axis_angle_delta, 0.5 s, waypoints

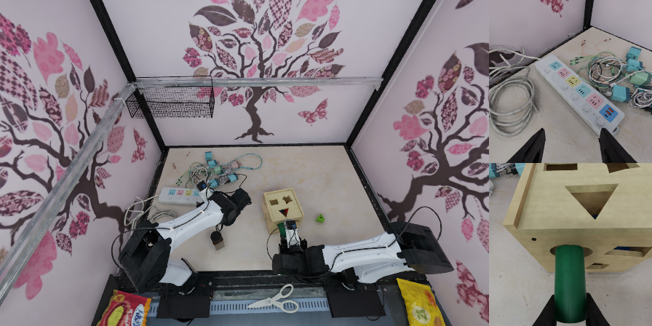R 145 -77 91, 79 15 -60, 17 -99 -2, 28. L 271 248 178, 64 60 -48, 68 -73 -1, 52. Camera -139 85 884, 65 -1 -76, -2 -100 -1

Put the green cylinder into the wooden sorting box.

right position: 0.0 -0.1 -0.1; rotation: -0.72 0.08 0.69 0.3; gripper: 0.0
left rotation: -0.33 -0.94 -0.08 0.1; gripper: 5.2
